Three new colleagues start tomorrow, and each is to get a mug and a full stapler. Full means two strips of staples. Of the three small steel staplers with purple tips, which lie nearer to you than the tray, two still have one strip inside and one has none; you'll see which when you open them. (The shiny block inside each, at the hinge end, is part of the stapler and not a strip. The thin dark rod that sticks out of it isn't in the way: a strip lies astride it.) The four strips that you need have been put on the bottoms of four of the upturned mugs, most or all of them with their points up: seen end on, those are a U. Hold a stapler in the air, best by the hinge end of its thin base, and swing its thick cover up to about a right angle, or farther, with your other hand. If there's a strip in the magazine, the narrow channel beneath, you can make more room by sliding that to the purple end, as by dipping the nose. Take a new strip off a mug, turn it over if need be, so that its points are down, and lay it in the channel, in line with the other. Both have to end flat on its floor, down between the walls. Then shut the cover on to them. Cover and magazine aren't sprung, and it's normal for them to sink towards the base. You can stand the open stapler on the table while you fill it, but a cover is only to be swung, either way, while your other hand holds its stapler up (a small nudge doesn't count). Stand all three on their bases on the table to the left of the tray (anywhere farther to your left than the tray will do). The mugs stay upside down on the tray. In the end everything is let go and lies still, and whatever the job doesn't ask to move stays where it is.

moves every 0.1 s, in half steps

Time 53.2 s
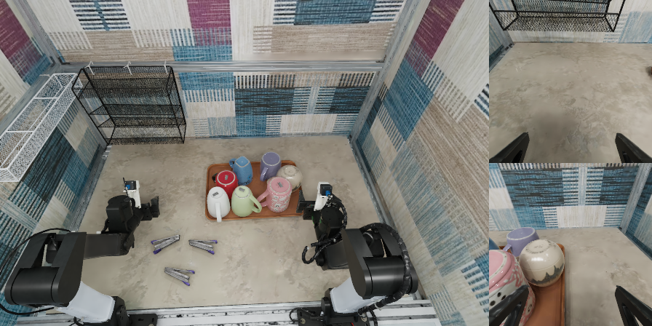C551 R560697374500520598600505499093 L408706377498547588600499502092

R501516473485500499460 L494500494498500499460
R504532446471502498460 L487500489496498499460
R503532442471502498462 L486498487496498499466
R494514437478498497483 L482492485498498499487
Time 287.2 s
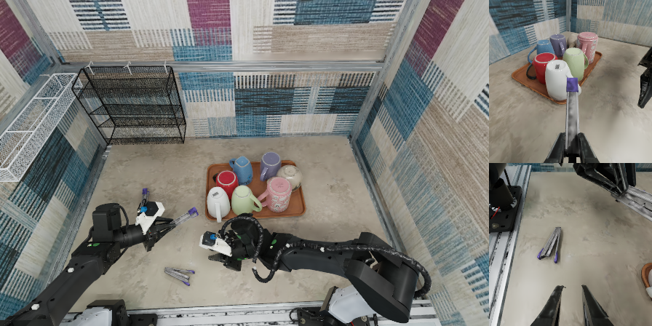C551 R474700321420559510510497599022 L446689343578540548553498415015

R448552473496516469500 L439492542511462499490
R448554472495514471500 L439494540511462499490
R458564479495510473500 L429498545513456500490
R469574491495506473500 L419496550513450500490
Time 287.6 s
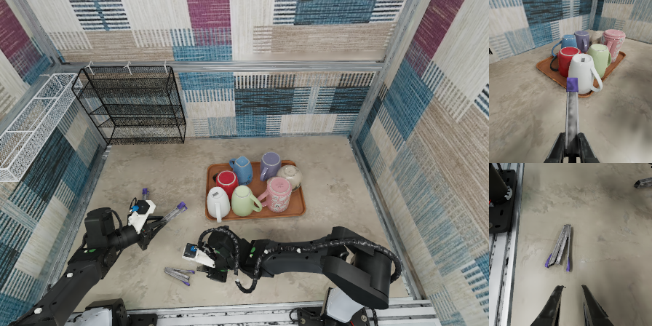C551 R465708315429570510512498599022 L436692348565541564570498429016

R485560501496504480500 L436490544515462501490
R491538501498502487500 L431486546514460503490
R494514498500502494500 L424490548516456503490
R494508498 L436492539512462502490
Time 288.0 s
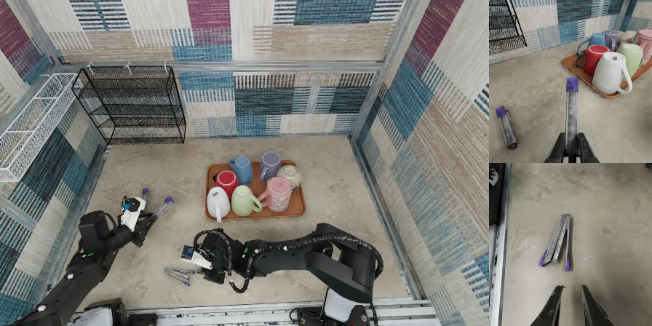C551 R465713315433574510514500599022 L426694353551541576583500444015

R494508498 L429494541512458502490
R492508497 L420488547516454501490
R494508498 L433486540516462503490
R498508499 L426488542516458503490
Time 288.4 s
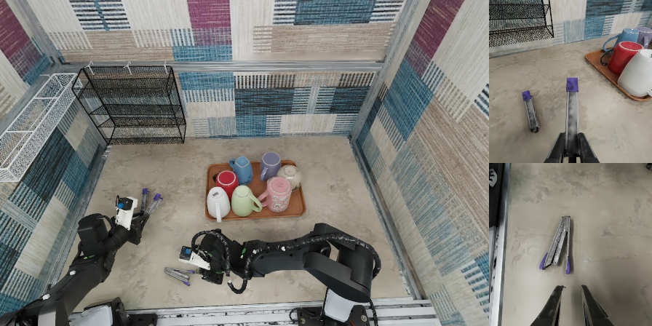C551 R464714315434574510514499599022 L417698356536542583592500460015

R503506499 L419484546520452503490
R502504501 L429482539518460502490
L421486538520456503490
L415480545521452505490
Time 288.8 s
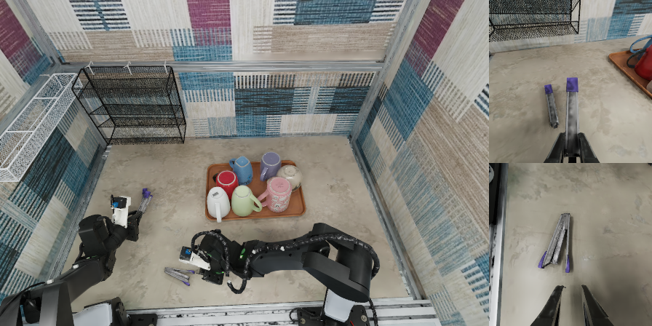C551 R464714315435575510514499599022 L408701360520542588597500478015

L427480538521460505490
L421484538520456505490
L414484540521452505490
L424482535521458505490
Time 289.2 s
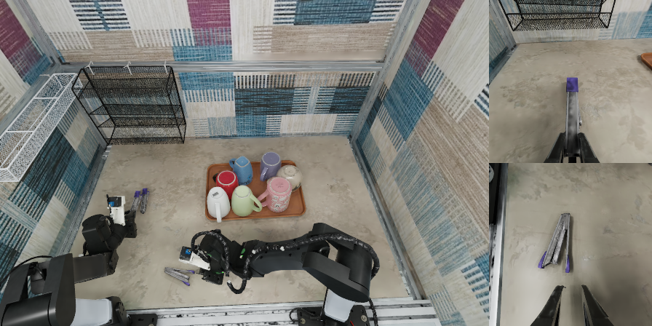C551 R464714315435575510514499599022 L399707364503544590600501496015

L421484538522456503490
L415478545524452504490
L421498545522456503490
L432498544522464503490
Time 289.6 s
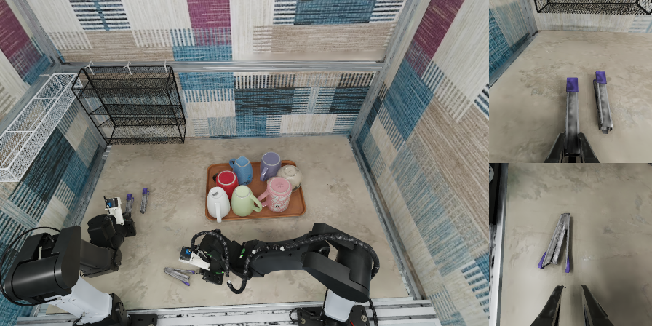C551 R464714315435575510514499599022 L391716366488547587599501514015

L446486539524472504490
L461476533526482505490
L473484524522488503490
L479490518518492504490
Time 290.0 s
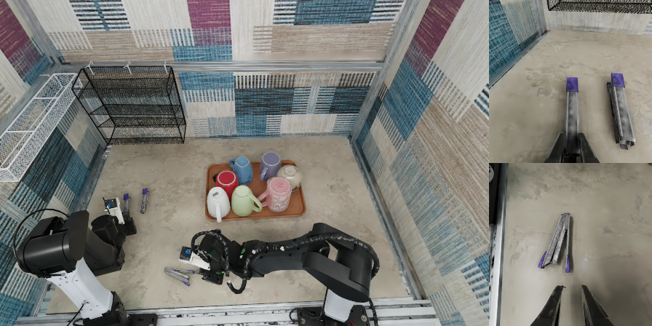C551 R464714315435575510514499599022 L388718369482543589598500519015

L482494515514492503490
L482498511510492501490
L483502507506492502490
L484508505504494501490
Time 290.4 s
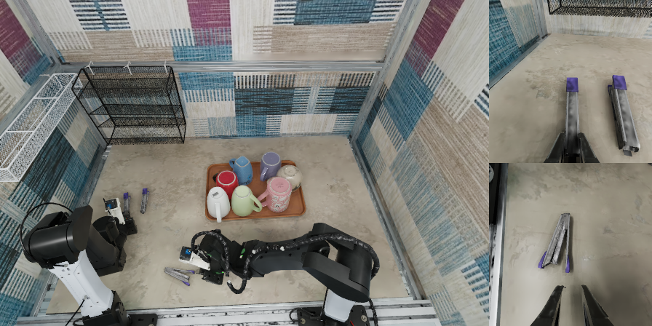C551 R464714315435575510514499599022 L388719370482540590598500520015

L485512501502494501490
L485516499500494500490
L488516498498494499490
L486514497498494499490
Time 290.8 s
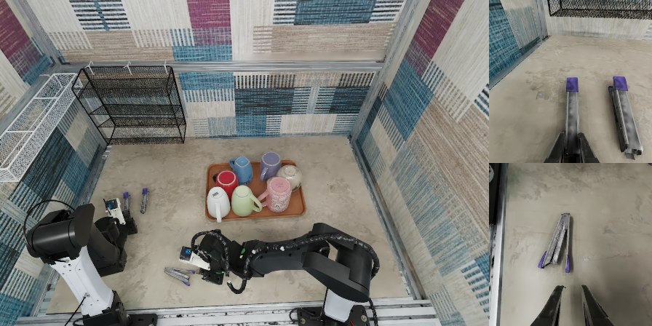C551 R464714315435575510514499599022 L387719371482538591598500520015

L486514497496494499490
L487514495496494499490
L489514496496494499490
L489514496496494499490
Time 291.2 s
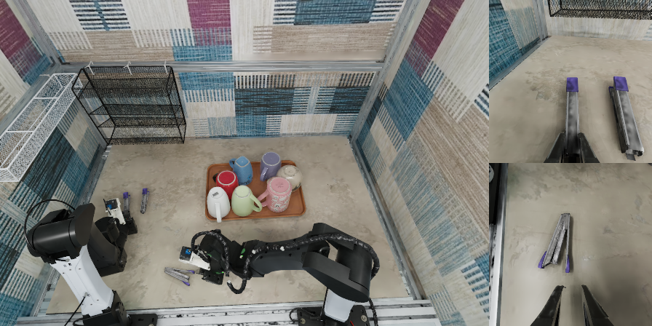C551 R464714315435575510514499599022 L387719371481538591598500520015

L489514496496494499490
L489514494496494499490
L492512493494496500490
L494512492494496500490
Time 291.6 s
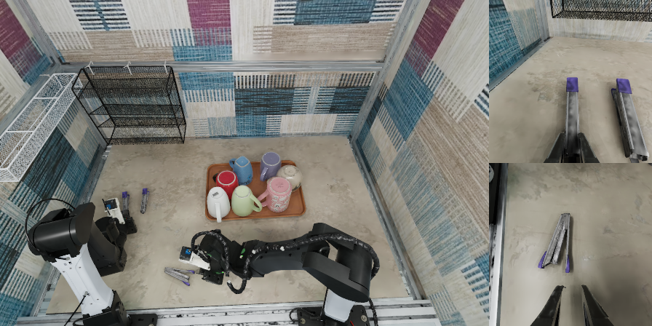C551 R464714315435575510514499599022 L386719371481537591598499521015

L496514492494496500490
L496512492494496500490
L498512493494498500490
L500512494494498500490
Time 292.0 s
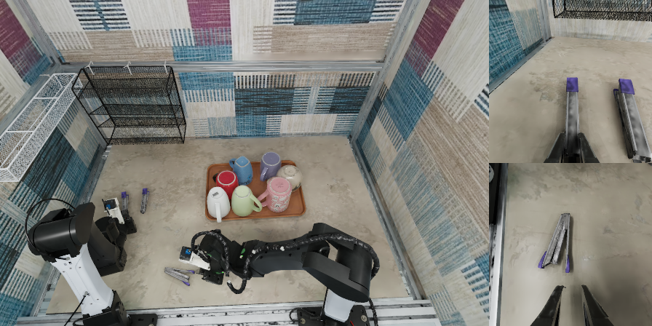C551 R464714315435575510514499599022 L386719371479537591597500522015

L500512494
L500512494
L502512494
L502510494
L502508494
L502508494
L502508494
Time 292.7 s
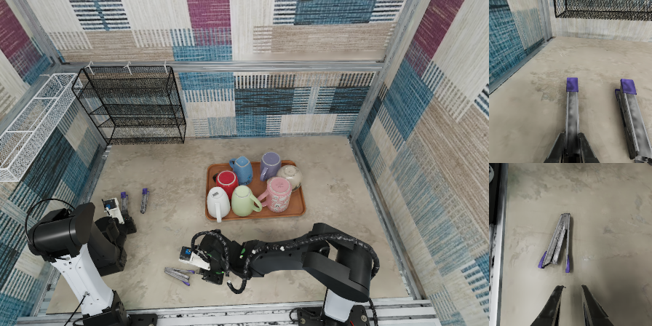C551 R464714315435575510514499599022 L385719371479537590597500523015

L504508495
L504508495
L504508495
L504508495
L504508495
L504508495
R490510499499498497494 L504506495496502499504
R482520496498498495494 L504502495
R472534497494498492494 L504502495496502499519
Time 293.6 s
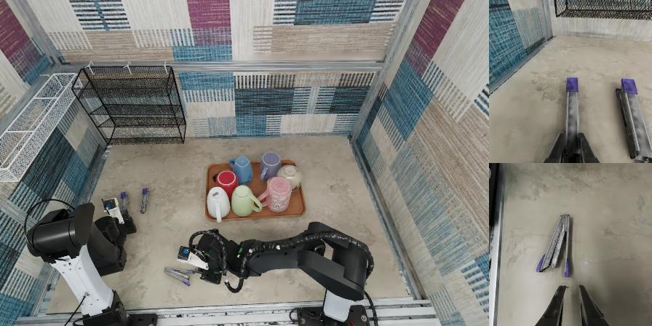C551 R462716315436576510514499599016 L385719371478538590597501524018

R468540493494498492500 L503502497499502497519
R469540491494498492500 L507502498501504498513
R473536493494498492500 L506492506504504499500
R486524493496500494500 L510482491506504500500
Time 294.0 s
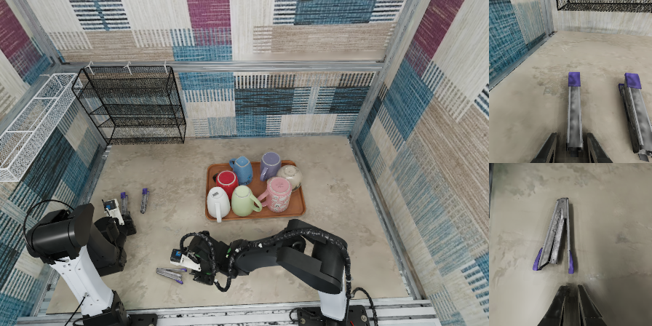C551 R457722316438578507513500599014 L385721370477541588597501525033

R494512494 L514474477506504500500
R503504492496502499495 L516464465508504501500
R503504492496500499495 L516456465512504502500
R503504492496500499494 L530454474508516501506
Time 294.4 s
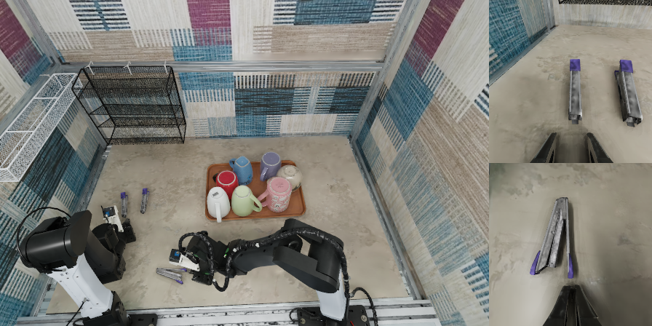C551 R456722316439579507513501599006 L387721361477545586597501525035

R503504492499500497495 L543448485504528501506
R503504492 L550422496510538508500
R502504494 L554394508519542511500
R503504497 L552376516529544514500
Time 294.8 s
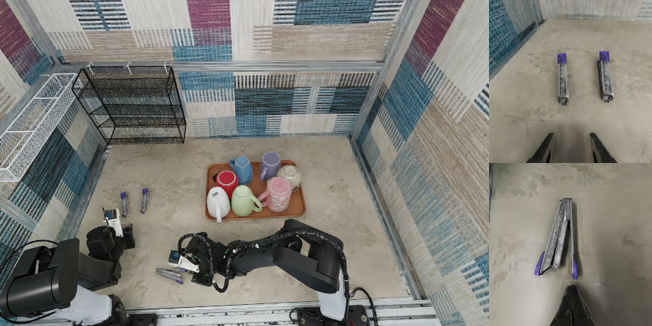C551 R456722315439579506512502599000 L393716356487549586599503514039

R510496495496500494500 L551370518532546517500
R516490491494500492500 L552372514533546520500
R517482487493498491500 L549374517533544520500
R530452493479496495500 L553358518539550522500
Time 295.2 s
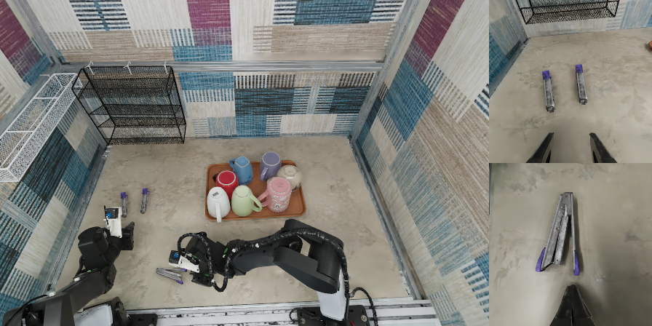C551 R458723313442581504512504599000 L399706353499546589600507497039

R540422499465492496500 L557342520547554525500
R531426502470494500500 L545358522543544521500
R537414528465496505500 L552358516547548523500
R550416532456494506500 L556356511548550525500
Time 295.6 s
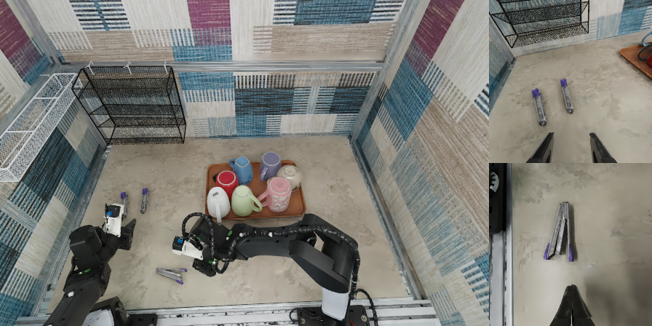C551 R461714316442581494513517598000 L404697352511542590598512483039

R545436518463492504500 L545364516547542523500
R545430522466494505500 L545356516553544525500
R543430511466492505500 L545362511551544524500
R542424514466492507500 L546362507553544525500
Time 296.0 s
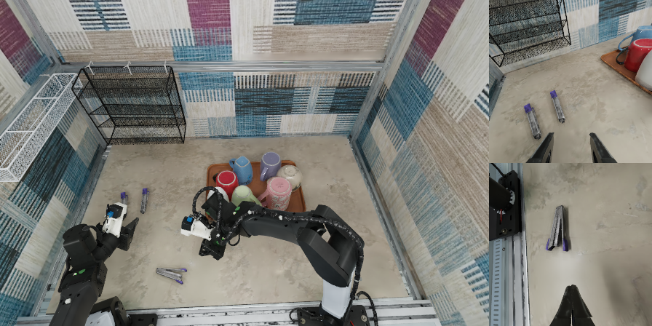C551 R467704324440577479515536592000 L410691350525537589593518467039

R543422534467494510500 L549362506555546525500
R545430537468494508500 L552362503557546526500
R543436534468492508500 L551366501557546526500
R543448534466492505500 L551372499559546527500
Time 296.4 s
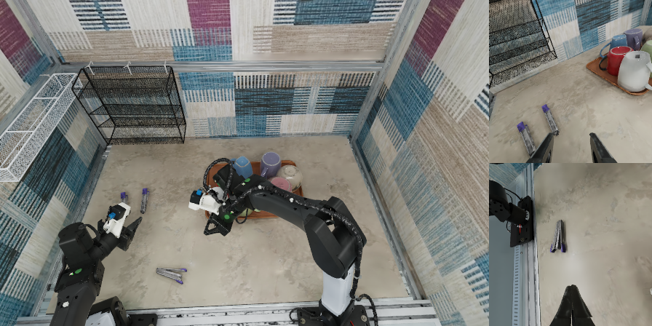C551 R471692335435571472514547587000 L416685349537532587585525454039

R544454532466492505500 L550376496558546528500
R543452534468490506500 L551378494558548528500
R534466512473490505500 L539384499555538525500
R525482490480490504500 L545390492559542527500
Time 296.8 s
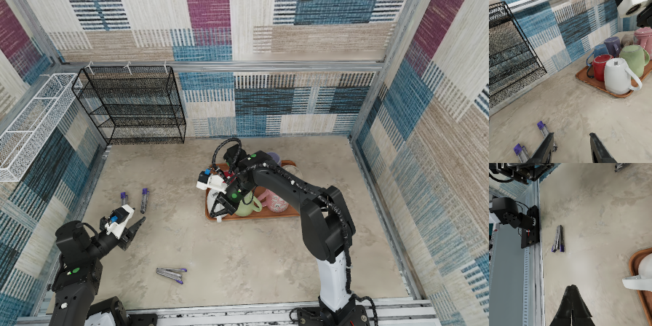C551 R475685345433567467513554583000 L421681347548528583577533445039

R519494470483492500500 L553396487560548529500
R510496472487492502500 L562402481563556532500
R507496479489494502500 L567408477565562533500
R505496480490494503500 L569422473565564533500
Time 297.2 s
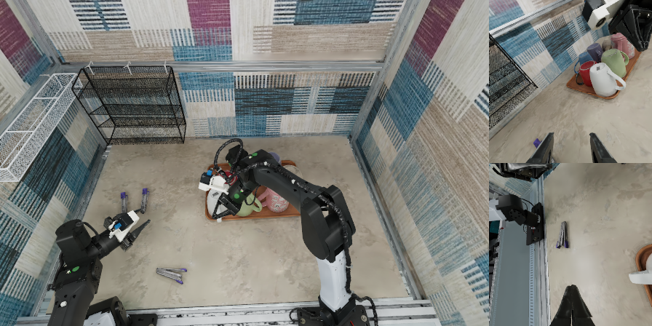C551 R477685343435566463512558581000 L426679344560525577563544437039

R503498486492496504500 L572432470565566533500
R503500492 L572446468567566532500
R501502496 L570456469567566532500
R503504499 L566466474566562529500
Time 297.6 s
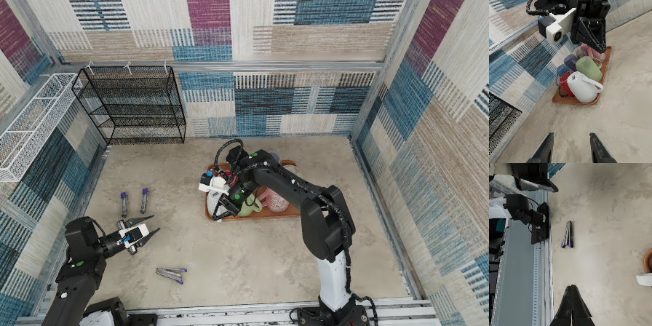C551 R477684341434563460509560579000 L435681339575524561540557428039

R502504501 L560470479565558527500
R504504501 L551464488563550520500
R502504501 L544452502559542514500
R502504501 L538438513556536509500
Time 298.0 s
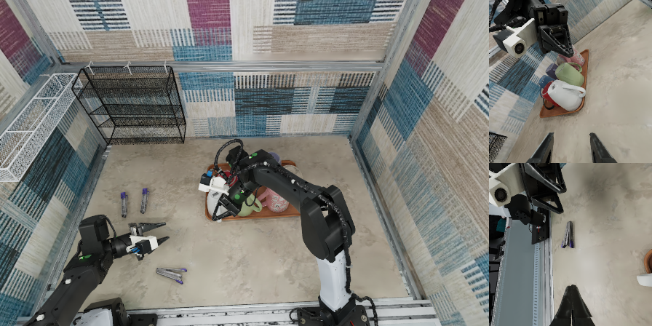C551 R477684341434563459509561579000 L443688335584528546519566427039

R503504499 L535430521555532506500
R503504499 L529424525554526504500
L525424526552524501500
L524426527551522501500
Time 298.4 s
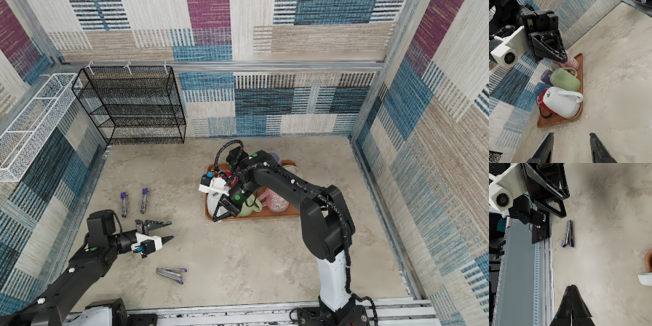C551 R477685341434563459510561579000 L446689336587529539510569428039

L524428527549522500500
L525428526549522500500
L519428524547518499500
L514428522545514499500
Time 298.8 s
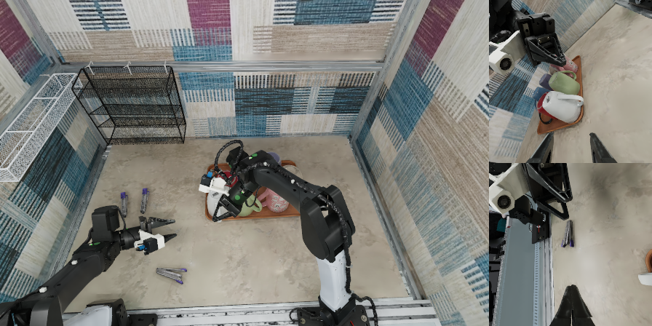C551 R477685341434563459510561579000 L448689337589529536505571429039

L511430518543512498500
L511430518543512498500
L511430518541512497500
L511430518541512497500
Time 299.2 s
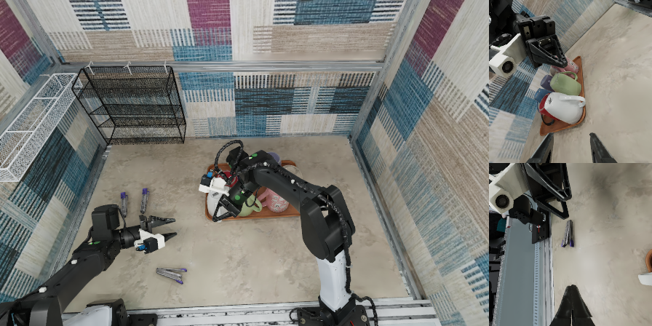C551 R477685341434563459510561579000 L449687338589528536504573432039

L509438516537510496500
L507452509531510496500
L504468506522506497500
L502478505516504497500
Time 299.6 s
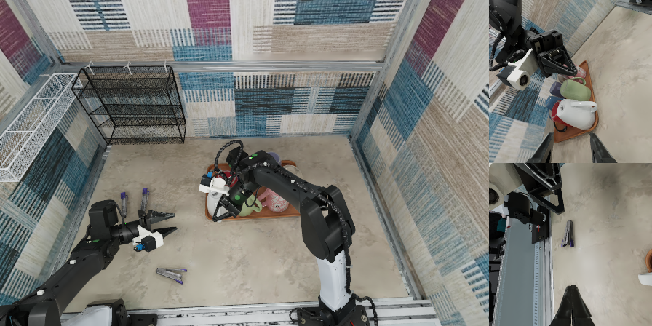C551 R477685341434563459510561579000 L450682339591523535503580441039

L501484504511502499500
L501492504506500500500
L499498504
hold
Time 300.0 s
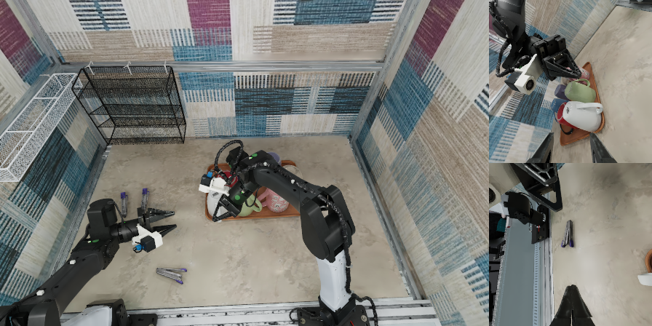C551 R477685341434563459509561579000 L450680339591521535503583444039

hold
L498504499
L498504499
L498504499
L500504500
L500506500
L497504501
L498504499
R482512496518504498518 L479506505496490499500
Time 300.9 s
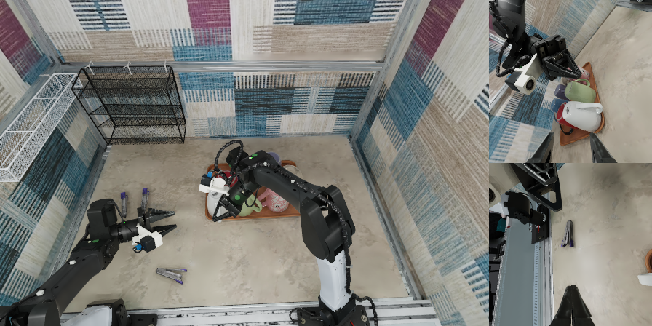C551 R477685341434563459510561579003 L450680339591521535503583444039

R465524490534508495518 L458506511496482499500
R451528470542512494512 L434506520496474499500
R437516461550516496500 L423508520496470499500
R440506473549518500500 L432510514498472499500
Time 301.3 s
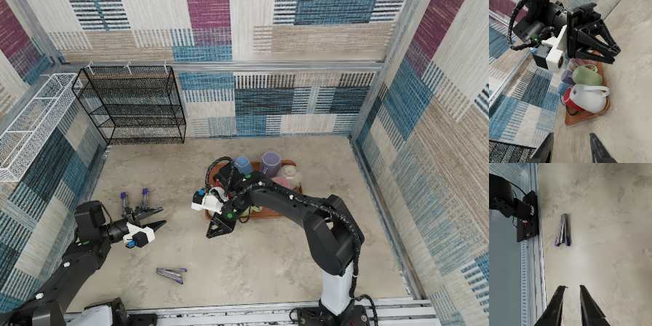C551 R472693331439573469514549586018 L439679344585521549512583445039

R439506481549524500500 L434506513500474500500
R437510487547526499500 L432506514500474500500
R440510484545526499500 L432510514500474500500
R442510478546526497500 L432510514498474499500
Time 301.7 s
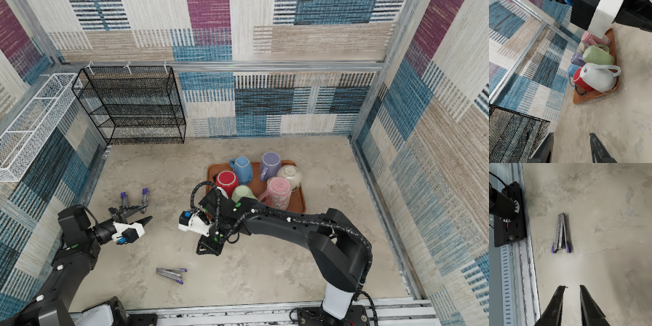C551 R466698323441579484520534592018 L429679347576521561519583448039

R446512479546528497500 L431508516498474499500
R452508481546528497500 L433508517498474499500
R453508477540526499500 L456506512500484500500
R455508478536522500500 L476502509502492501500
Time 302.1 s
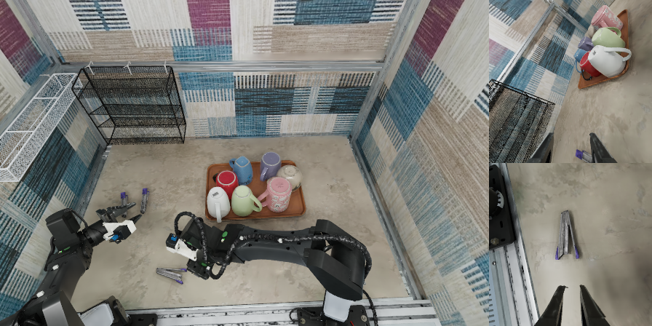C551 R460704312447585503528513595018 L419680349568521570526582450039

R459512477530520500500 L489502507
R464516481523518500500 L492500506
R472516495519516500500 L492500504
R475518506513514500500 L492502504
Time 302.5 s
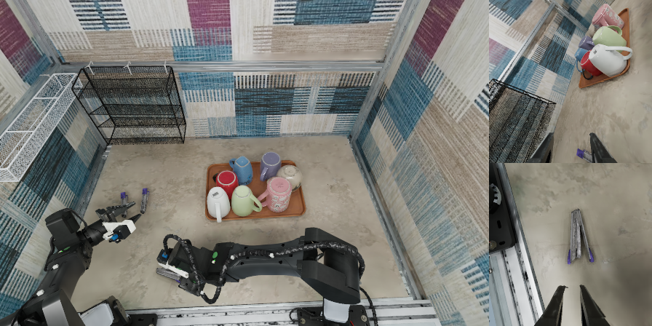C551 R457707306450586512530505595018 L419680350568521571526583450039

R476518513510510501500 L492502504
R475520512506508500500 L495502502
R472514507506506502500
R471506505507504505500
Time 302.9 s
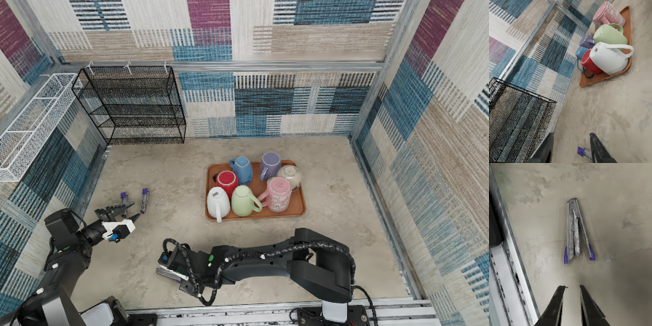C551 R457712306455588513533503594018 L418680350567521571527583451039

R466498505506504506500
R465496505506504506500
R464498507506504506500
R466498505506502506500
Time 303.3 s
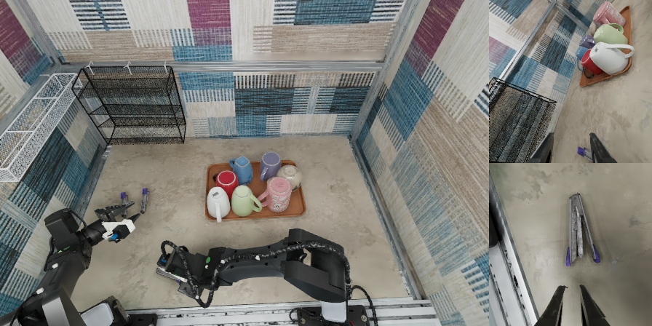C551 R457715305457589513534503594018 L418680350567521571527583451039

R470492507508502507500
R470486509507504509500
R470484509507504509500
R469484510507504509500
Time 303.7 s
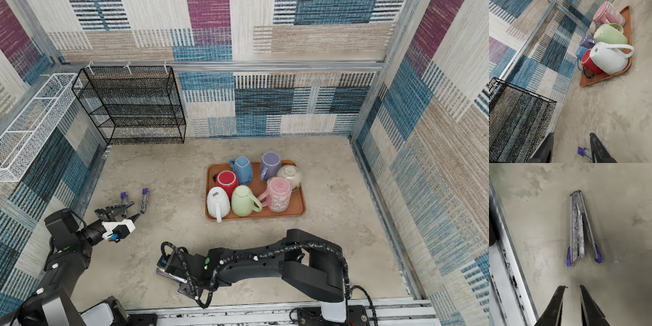C551 R456716305457590513534503594018 L418680350567521571527583451039

R469484510507502509500
R474486508507502509500
R485492506504502506500
R492496504
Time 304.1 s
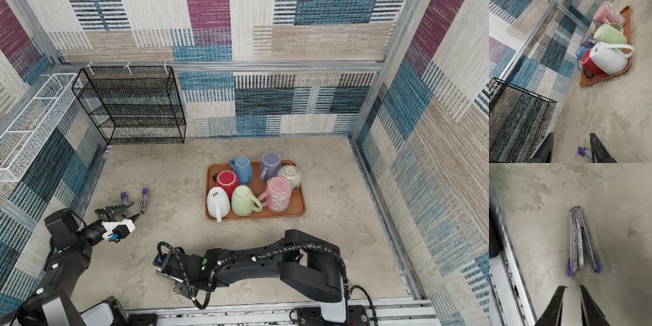C551 R453714306454588516534501594018 L418680350567521571527583451039

R497498503
hold
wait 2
R501502504498490499500
R499504508496482499500
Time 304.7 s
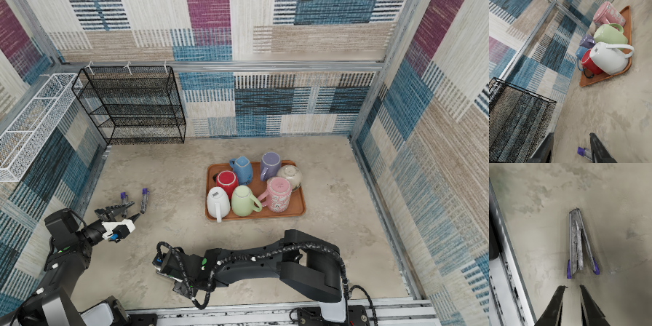C551 R453714306454587516535501594018 L418680350567521571527583451039

R502508520498472499500
R503510528499466497500
R505510527499466497500
R504508520501468498500
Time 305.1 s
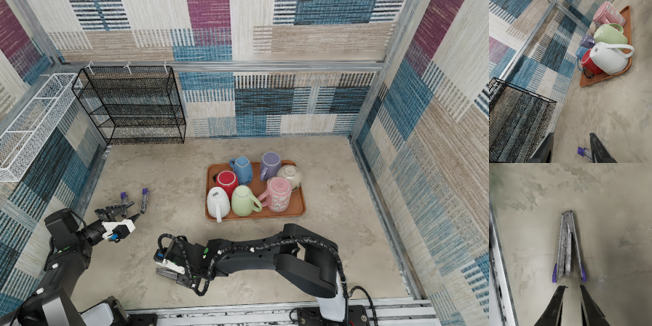C551 R453715311454588512525500597018 L418680350567521571527583451039

R503506510501470498500
R504504506501472498500
R504504508499476497500
R507506511499478497500
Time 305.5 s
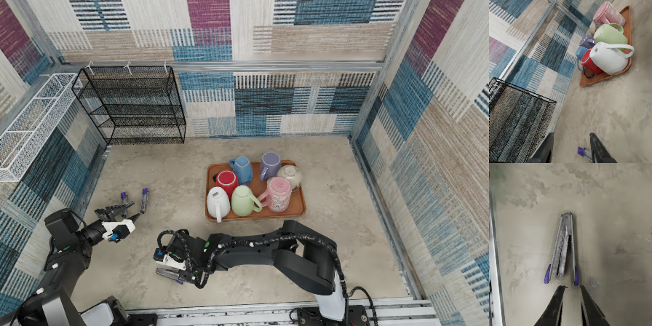C551 R452715315452587509514498599018 L418680350567521571527583451039

R509508510498478495500
R512510502498482495500
R512508496496486494500
R511508491495490496500
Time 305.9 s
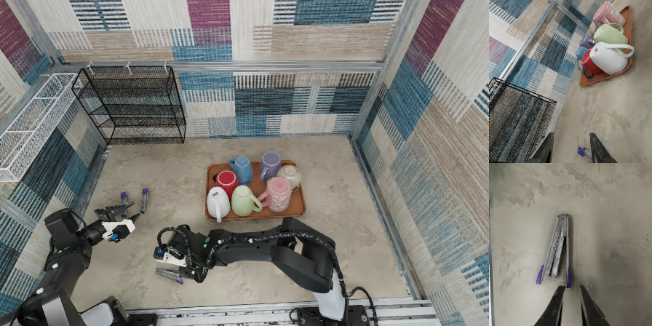C551 R452715317452587508509497600018 L418680350567521571527583451039

R511508491493492495500
R511508491493494495500
R511508493493494495500
R510506495495496496500
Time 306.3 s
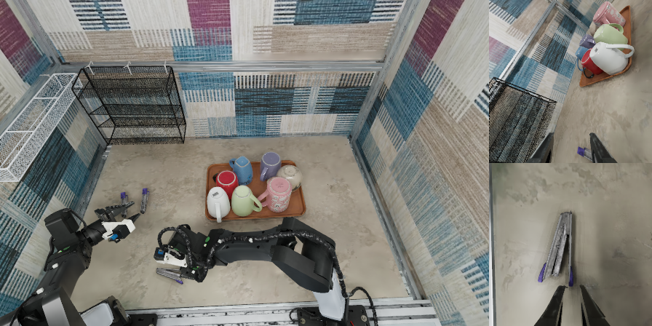C551 R453716316453588505507498600018 L418680350567521571527583451039

R508504496
R505502498
R503502497
hold
